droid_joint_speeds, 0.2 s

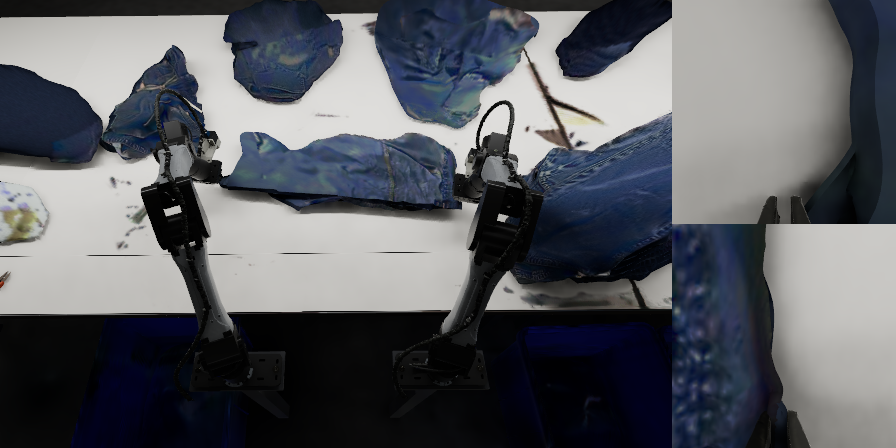R joints -17 122 91 -43 -9 -6, 454 -348 48, 31 6 -95, -15 -98 -11, 10. L joints 18 140 118 -48 20 27, 540 352 39, 41 -22 -89, -23 -96 13, 9. Camera -184 0 952, 52 0 -85, 0 -100 -1

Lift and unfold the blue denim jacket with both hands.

[-0.01, -0.04, -0.30, 0.47, -0.07, 0.00, 0.95, 0.02, -0.10, -0.41, 0.52, 0.10, -0.04, 0.95]
